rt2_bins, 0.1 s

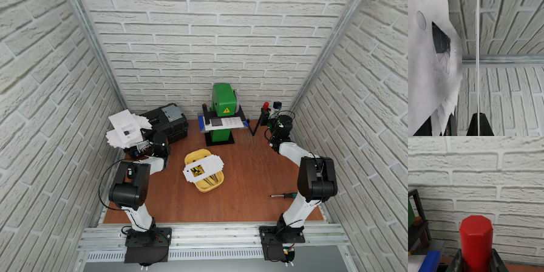R 562 -283 284, 99 13 0, 13 -99 0, 24. L 453 373 233, 69 73 0, 0 0 100, 2. Camera -105 83 900, 62 -3 -79, -2 -100 3

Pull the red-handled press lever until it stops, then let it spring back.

0 122 128 123 128 125 128 255 128 128 128 128 128 128 255
